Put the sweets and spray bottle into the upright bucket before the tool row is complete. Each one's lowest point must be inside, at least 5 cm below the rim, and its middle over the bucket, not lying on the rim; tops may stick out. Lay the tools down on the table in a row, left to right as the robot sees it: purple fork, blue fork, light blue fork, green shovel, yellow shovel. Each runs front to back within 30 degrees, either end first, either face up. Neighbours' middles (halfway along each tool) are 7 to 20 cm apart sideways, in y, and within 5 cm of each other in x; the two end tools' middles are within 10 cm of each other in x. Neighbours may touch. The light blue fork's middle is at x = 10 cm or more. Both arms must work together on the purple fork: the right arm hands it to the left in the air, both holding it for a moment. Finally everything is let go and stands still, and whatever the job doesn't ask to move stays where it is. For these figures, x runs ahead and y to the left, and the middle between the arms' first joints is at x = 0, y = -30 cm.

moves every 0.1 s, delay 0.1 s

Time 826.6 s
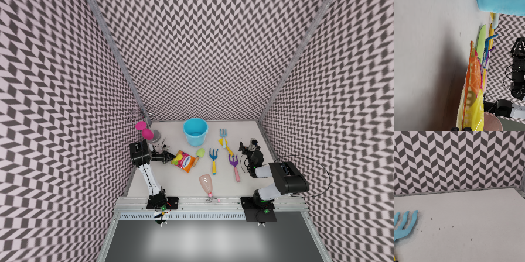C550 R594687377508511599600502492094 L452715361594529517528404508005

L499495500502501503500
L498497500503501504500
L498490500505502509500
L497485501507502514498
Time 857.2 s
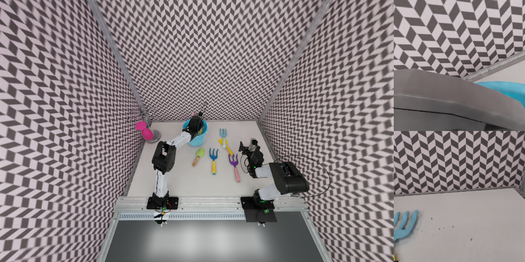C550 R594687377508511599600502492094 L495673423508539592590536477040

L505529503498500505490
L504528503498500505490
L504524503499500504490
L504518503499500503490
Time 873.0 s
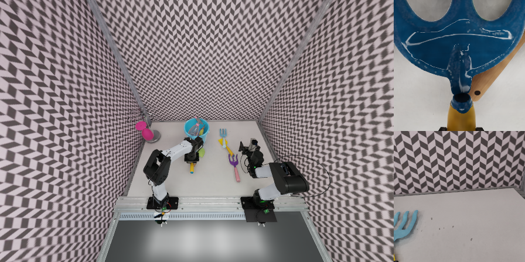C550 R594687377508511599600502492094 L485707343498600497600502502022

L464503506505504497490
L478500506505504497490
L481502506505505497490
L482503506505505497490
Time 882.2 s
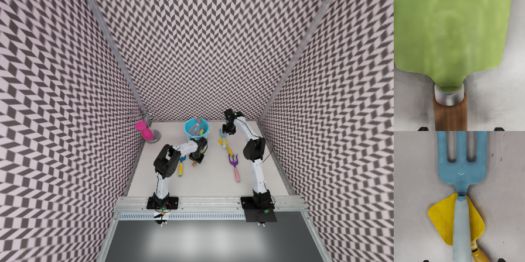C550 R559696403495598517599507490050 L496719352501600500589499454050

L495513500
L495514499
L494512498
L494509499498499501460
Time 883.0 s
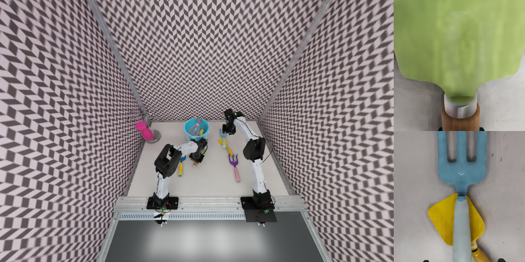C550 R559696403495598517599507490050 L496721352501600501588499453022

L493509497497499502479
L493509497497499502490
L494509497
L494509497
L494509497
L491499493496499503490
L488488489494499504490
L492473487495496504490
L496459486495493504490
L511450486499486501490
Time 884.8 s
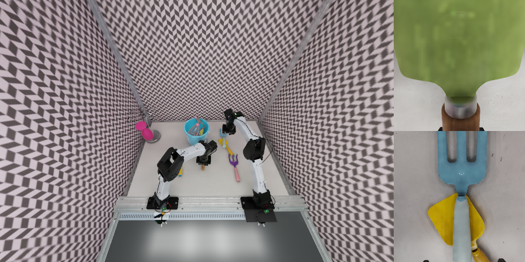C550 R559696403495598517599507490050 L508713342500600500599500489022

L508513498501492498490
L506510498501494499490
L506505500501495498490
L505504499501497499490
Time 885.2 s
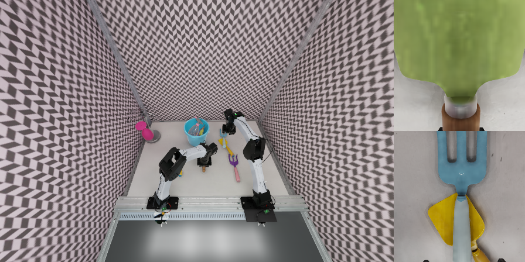C550 R559696403495598517599507490050 L509718341500600500600500497022

L504504498
L502505497
L502505497500498500490
L501503498
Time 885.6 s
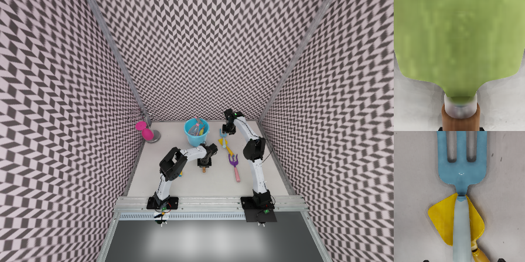C550 R559696403495598517599507490050 L509720341500600500600500498022

L502500498500499500490
L502498498500499500529
L502498498500499500529
L501498498500499500523
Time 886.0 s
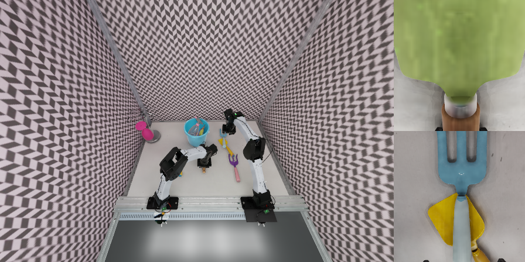C550 R559696403495598517599507490050 L509721341500600500600500498038

L501498498
L502498498
L501498498
L501498498
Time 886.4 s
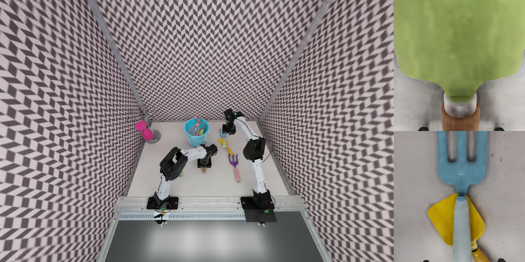C550 R559696403495598517599507490050 L509721340500600500600500499050

L500498499
hold
hold
hold
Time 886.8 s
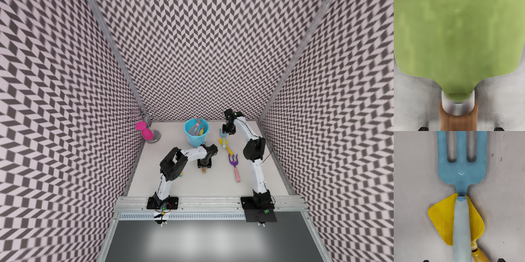C550 R559696403495598517599507490050 L509721340500600499600500499050

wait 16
R500513500498500499500 L498489498499500501500
R500527500495500498500 L495479495498500503500
R500541500492500497500 L493468496
R499549500491500497500 L494462499
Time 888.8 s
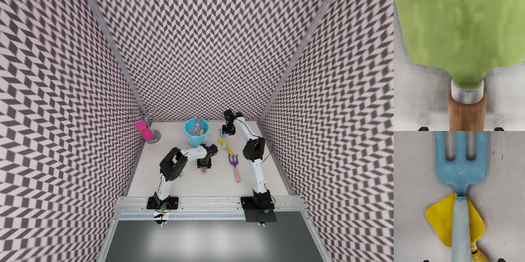C550 R559699403496599515599506490050 L508719339498600497600502499050

R499543499492499498500 L493466499
R499533500494500498500 L481472498500500500500
R498526501496500499500 L468476498
R498519502 L468482498500500500500
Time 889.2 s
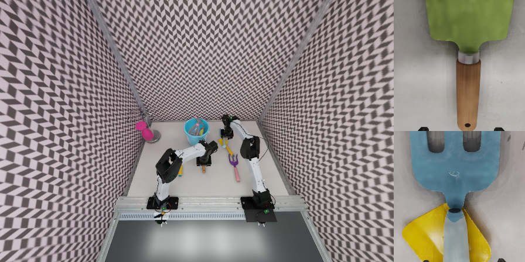C550 R560714402499600504599502490050 L507708339499600499600501499050

R498513503 L463487497
R498508503500500500500 L460493494
R499510502 L455495492498502502500
R499509500 L465495495498502501500
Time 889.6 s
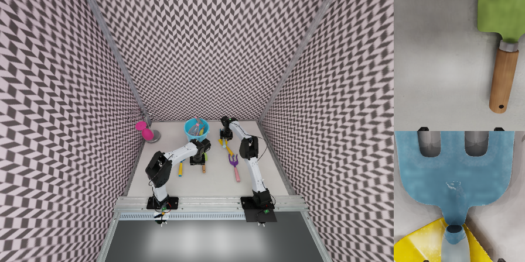C550 R560718403499600503599501490050 L495702338500600499600500501050

R499510500499500499500 L466494495499503501500
R500510499498500499500 L464495494498503501500
R500512498 L457495491498503501500
R499511498 L465495494498503501500
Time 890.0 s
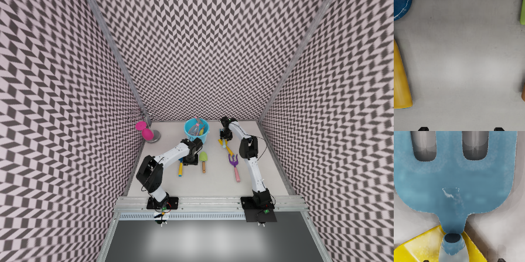C550 R559720403499600503599501490050 L483699337500600499600500502050

R499509499 L466495493498504501500
R499508499 L464495492497504501500
R500508498 L457495490497504501500
R499508498 L466496492497503501500
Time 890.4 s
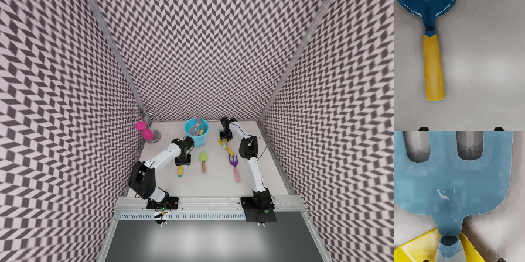C550 R559721403499600502599501490050 L472696335500600499600500502050

R499509498 L467496491497504500500
R499509498 L465497491497505500500
R500509498 L458496490497504500500
R500508498 L469496492497504500500
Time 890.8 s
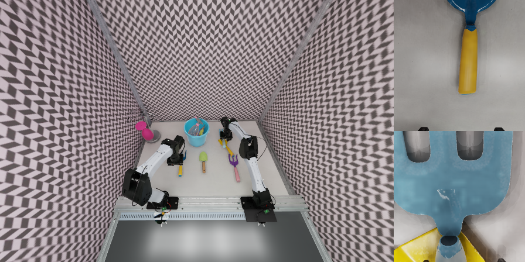C550 R559721403499600502599501490050 L459693334500600499600500503050

R499508498498500499460 L470495492497505499500
R499508498498500499460 L467496492497506499500
R499508498498500499468 L459494492498505499500
R499509496497499500479 L472496493498505499500
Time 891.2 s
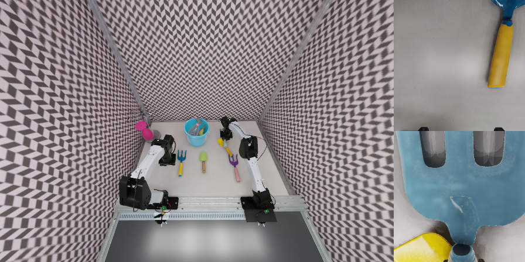C550 R560720403499600503599501489022 L447691333500600499600500504050

R499508496497499500479 L473496493498507499500
R499509496497499499479 L472496495498507499500
R500508497497500499490 L468494496499505498500
R499508497 L472492498500505498500
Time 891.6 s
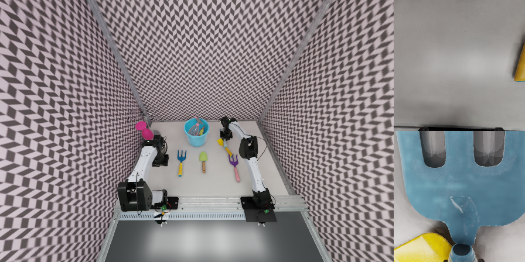C550 R560720403499600503599501489022 L437689330500600497600500504050

R499508496 L484493501501506498500
R500508496 L487493503502506499500
R500508496 L488495503502505499500
R500508496 L486494504502503499500
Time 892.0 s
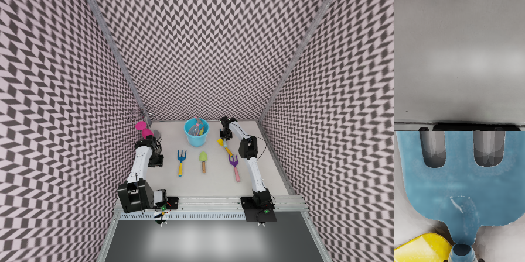C550 R560720404499600503599501489022 L430688329500600497600500502050

R499508496 L488494504502503499500
R499508496 L490495505502503499500
R500508496 L491496504501503499500
R499508496 L491497504
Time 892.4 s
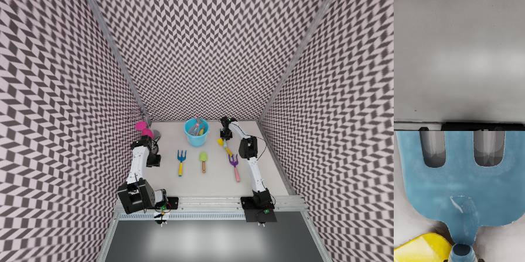C550 R560720404499600503599501489022 L426687329500600498600500501050

R499508496 L491497505
R500508496 L493498505
R500508496 L495499505
R499508496 L497501505
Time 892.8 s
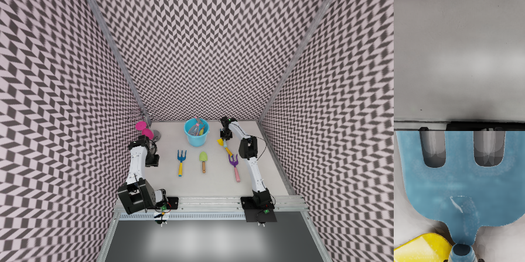C550 R560720404499600503599501489022 L424685329499600499600501500050

R500508496 L498501505
R500508496 L498501505
R500508496 L498501505
R499508496 L499501505
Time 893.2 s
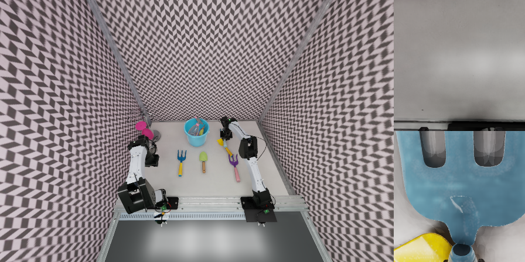C550 R560720404499600503599501489022 L423685329500600498600500499050

R500508496 L500500504
R499508496 L501500503
R500508496 L501500502
R500508496
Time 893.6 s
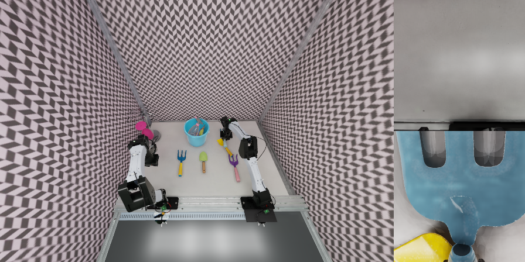C550 R560720404499600503599501489022 L423686330500600498600500499050

R499508496
R499508496
R500499496498499500490
R500489496499499500490
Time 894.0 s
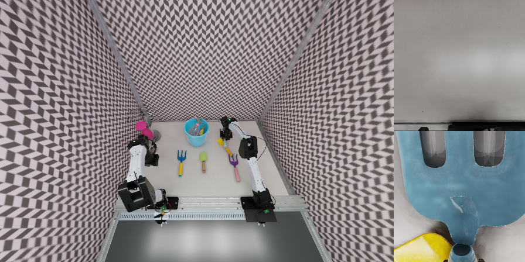C550 R560720404499600503599501489022 L423686330501600498600499499050

R497478493502499501490
R495468490505499501490
R493464476505499501490
R490460466505499502490
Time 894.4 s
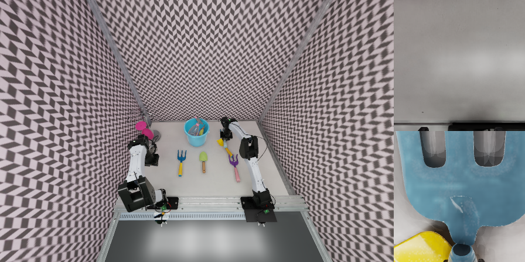C550 R559720401499600502599501490022 L423686330501600499600499499050

R489458468507499502490
R489457471508499503490
R491459473509500503490
R492461470508500503490
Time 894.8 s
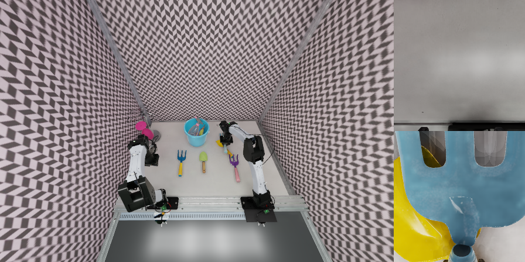C550 R557717386501600498600499492022 L423686330501600499600499499050

R493463478508501503490
R492464477508500503490
R492465473507500503490
R492466466506500502490
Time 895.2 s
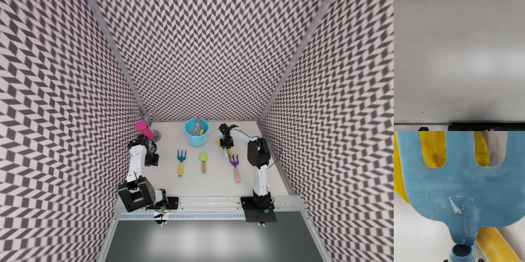C550 R555714376500600499600499493022 L423686330501600499600499499050

R492466475506501502490
R488468477507501503490
R484472474506501502490
R482474467505501502490
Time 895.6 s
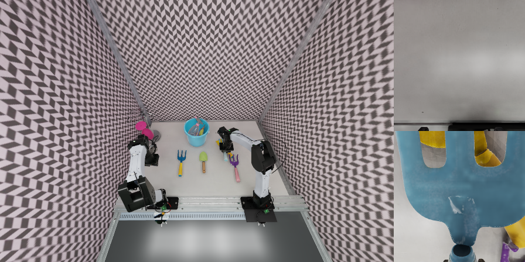C550 R552711365500600498600499494022 L423686330501600499600499499050

R475474468506500502490
R472474472506501502490
R469476475506502502490
R479478485506503502490
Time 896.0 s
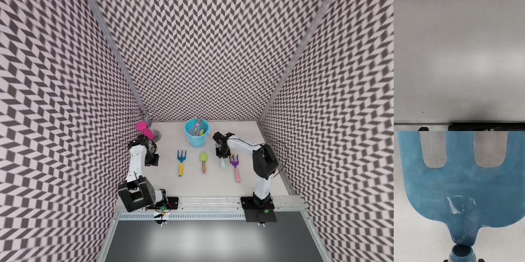C550 R543709353501600498600499497022 L423686330501600499600499499050

R480480485505503502490
R478480484505503502490
R472481480505502502490
R464483482505501501490
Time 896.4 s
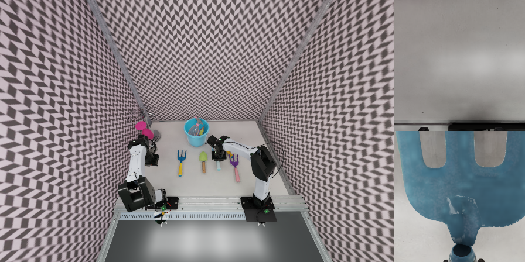C550 R534709347501600498600499497022 L423686330501600499600499499050

R460485488504502501490
R461488496504503501490
R462493501503503500490
R463494502502503499490
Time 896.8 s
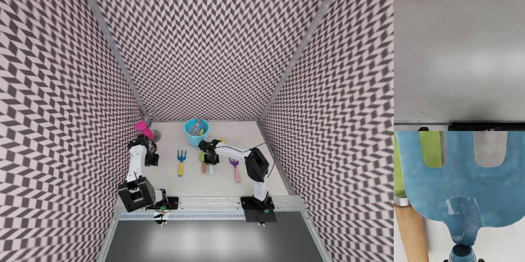C550 R521710341501600499600499499022 L423686330501600499600499499050

R462494504502502499490
R461493504
R462493503
R462492504502501499490
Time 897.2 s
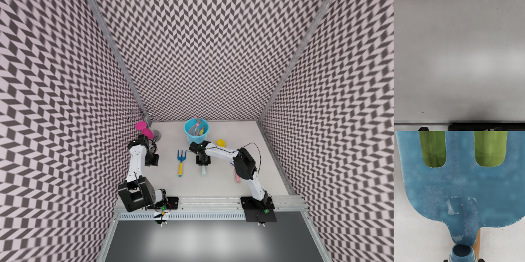C550 R506714342502600498600498499022 L423686330501600499600499499050

R464494504503501500490
R469494505
R476494504503501500490
R484490504
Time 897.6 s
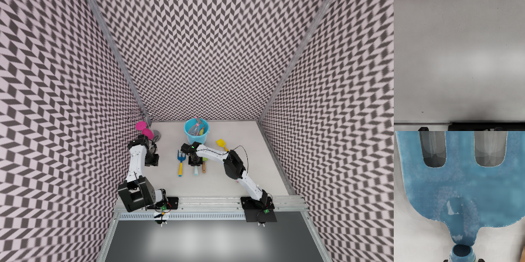C550 R493718343501600499600499499022 L423686330501600499600499499050

R490491504503500501490
R494492505503500501490
R493493506504500502490
R492495506504500502490
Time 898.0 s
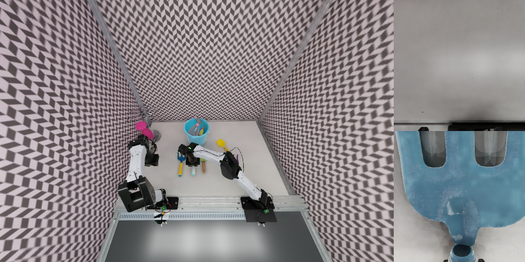C550 R489720343501600499600499499022 L423686330501600499600499499050

R493495505503500502490
R495497503
R497499502
R499501500
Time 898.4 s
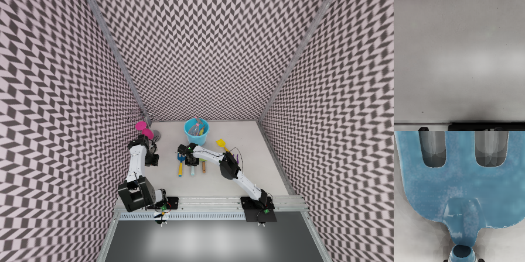C550 R487721345499600501600501499022 L423686330501600499600499499050

hold
R503499498500500499490
R504497497
R504497497499500498529
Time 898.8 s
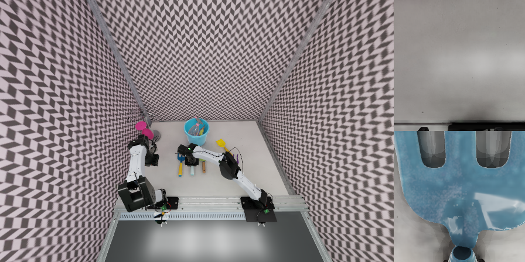C550 R487722345498600502600502499022 L423686330501600499600499499050

R504497497499500498529
R505497497499500498524
R506497497
R506497497
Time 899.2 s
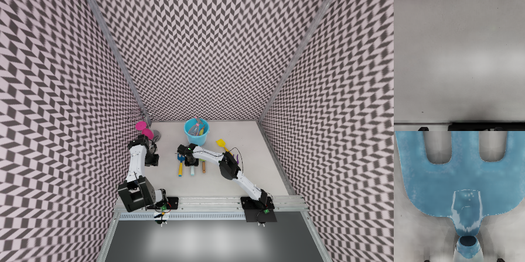C550 R486722345498600502600502499049 L423686330501600499600499499050

R506497497
R506497497
R506497497
R506497497
R506497497
R506497497
R506497497
R506497497
R506497497
R510487495498500496500
R514477493497500494500
R513464495498500496500
R507451499501500501500
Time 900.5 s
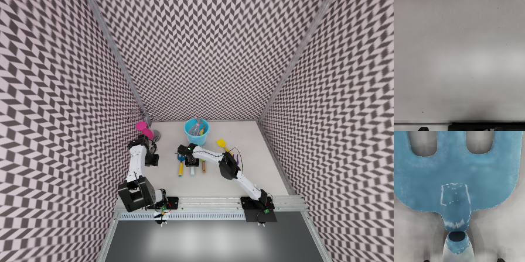C550 R488721344501600500600499499049 L423686330501600499600499499050

R516449499502500504500
R527448497503500505500
R538448495504500506500
R537447498505500508500
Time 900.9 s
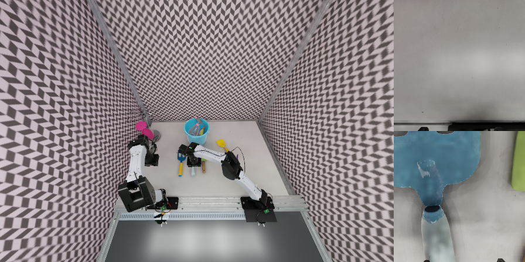C550 R495716340505600498600495500049 L423686330501600499600499499050

R536453500505500509500
R524463503505500508500
R526470500504499506500
R529472498504498505500
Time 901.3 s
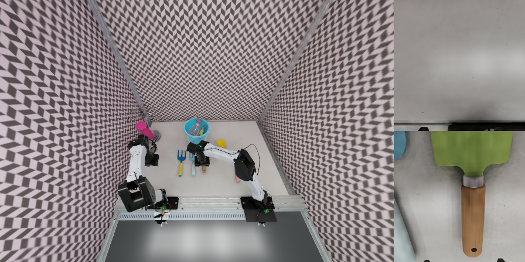C550 R507708338503600499600497498049 L423686330501600499600499499050

R539472494503498505500
R531469498504499506500
R530470499504499506500
R531474497504499506500
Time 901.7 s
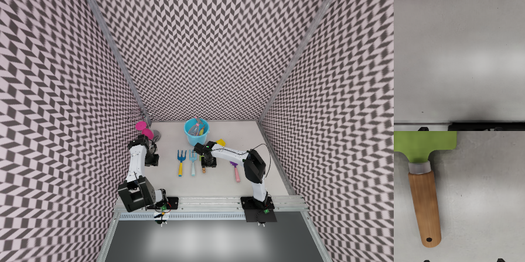C550 R518706335504600498600496498049 L423686330501600499600499499050

R540479493503499504500
R532479496503499504500
R531478497504498505500
R532480495503498505500
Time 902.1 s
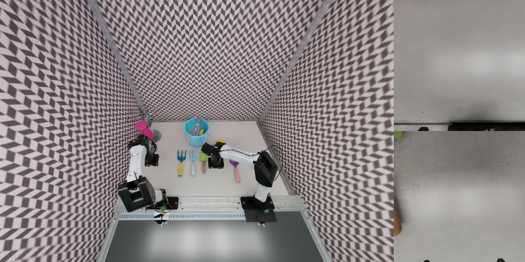C550 R530705333504600497600496498049 L423686330501600499600499499050

R541482491502498503500
R533481494503498504500
R533481494503498504500
R536482492502498503500
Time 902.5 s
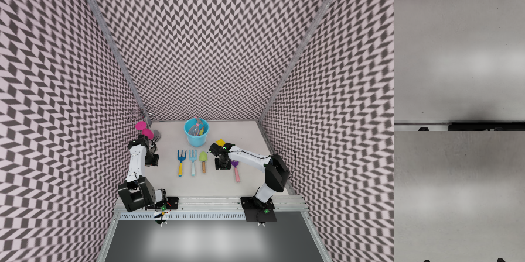C550 R541704330504600496600496498049 L423686330501600499600499499050

R542483490502498503500
R534483491502498503500
R535483490502497502500
R534484490502497502500
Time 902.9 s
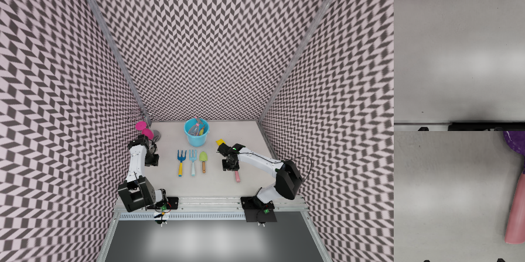C550 R552702327503600496600497497049 L423686330501600499600499499050

R536485489501497501500
R532485489501497501500
R523486491501497502500
R519488492502497502500
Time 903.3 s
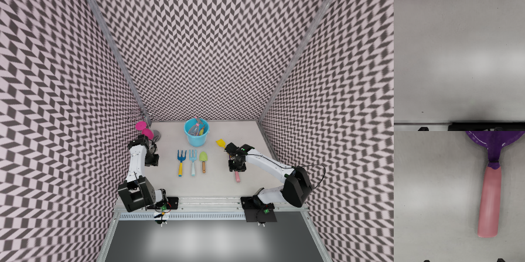C550 R562701325503600496600497497049 L423686330501600499600499499050

R517489493502497502500
R516488494503497502500
R514488495503498502500
R513489495503498502500
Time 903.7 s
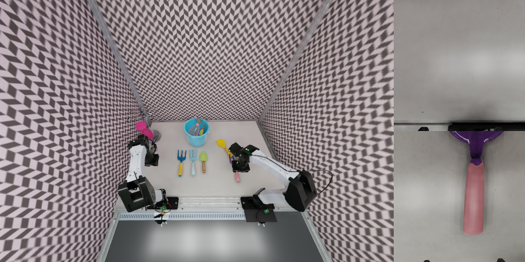C550 R567700324502600496600498498050 L423686330501600499600499499050

R513490495502498502500
R513490495502498502500
R511490495503498502500
R508490495503498501500
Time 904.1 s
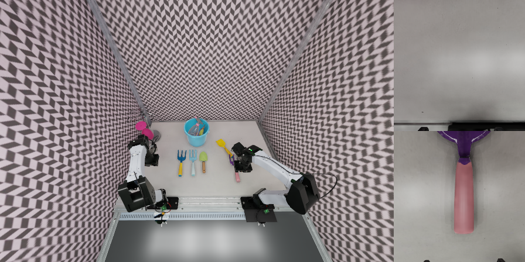C550 R570700324502600496600498498050 L423686330501600499600499499050

R506490496503498501500
R504490497
R504491497
R504491497
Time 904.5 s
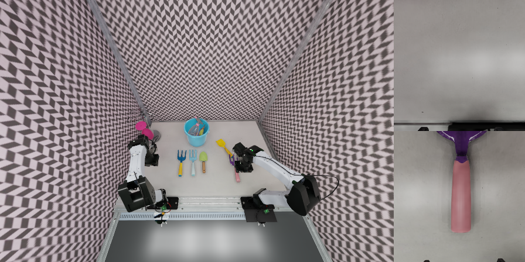C550 R570700323502600496600498500050 L423686330501600499600499499050

R503491497
R503492497
R502495498
R501498499
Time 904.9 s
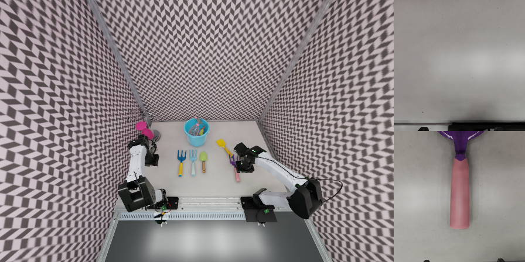C550 R571698323501600498600499500050 L423686330501600499600499499050

hold
hold
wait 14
R497513508503501502500
R494526514506501503500
